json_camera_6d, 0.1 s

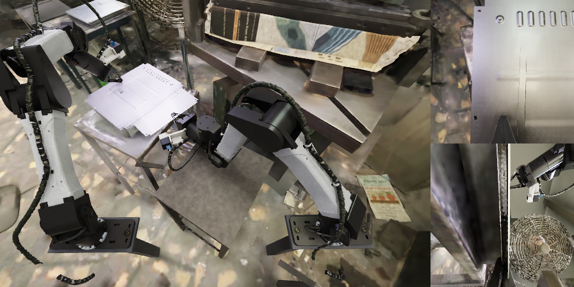R -148 -100 683, -73 -57 39, 0 -56 -83, 2. L -390 -259 765, 34 14 93, 77 52 -36, 0. Camera 561, 1 -56 -83
{"right": {"position": [-0.148, -0.100, 0.683], "rotation": [-0.688, 0.604, -0.403, -0.003, -0.558, -0.830], "gripper": 0.002}, "left": {"position": [-0.390, -0.259, 0.765], "rotation": [0.535, -0.842, -0.071, 0.774, 0.523, -0.358], "gripper": 0.000}}

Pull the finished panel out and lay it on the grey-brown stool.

{"right": {"position": [-0.149, -0.097, 0.681], "rotation": [-0.695, 0.601, -0.395, -0.012, -0.559, -0.829], "gripper": 0.000}, "left": {"position": [-0.395, -0.253, 0.761], "rotation": [0.537, -0.841, -0.066, 0.774, 0.522, -0.359], "gripper": 0.000}}
